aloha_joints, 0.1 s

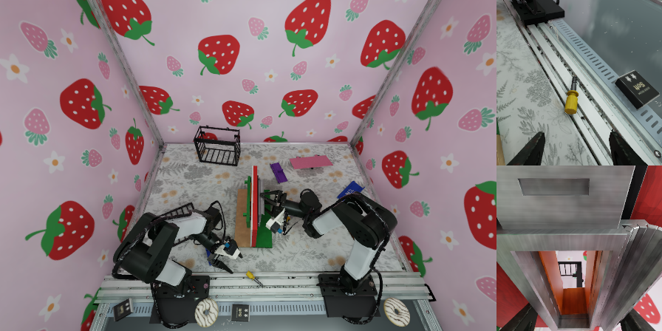R joints 33 105 26 78 -40 -90, 280 1 158, 30 95 0, 0 0 100, 72. L joints -26 86 29 -48 59 103, 67 109 69, -50 -72 -49, -84 54 7, 58. Camera -117 65 878, 62 -1 -78, -1 -100 0
[-0.453, 1.496, 0.510, -0.842, 1.026, 1.797, 0.64, 0.568, 1.825, 0.462, 1.363, -0.694, -1.576, 0.78]

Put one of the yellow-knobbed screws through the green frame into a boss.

[-0.484, 1.613, 0.522, -0.752, 1.028, 1.876, 0.63, 0.568, 1.825, 0.462, 1.363, -0.694, -1.576, 0.34]
